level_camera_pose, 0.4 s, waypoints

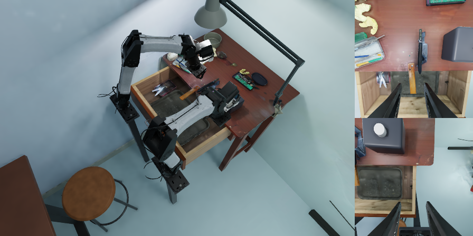R 187 833 474, 26 95 20, 59 1 -81, 50. L 109 867 772, 26 95 18, 58 -1 -81, 44. Camera 1002, -1 87 50, 100 1 0
R547708368526595520559501419050 L527717443526595518558499419044

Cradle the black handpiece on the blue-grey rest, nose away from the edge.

done
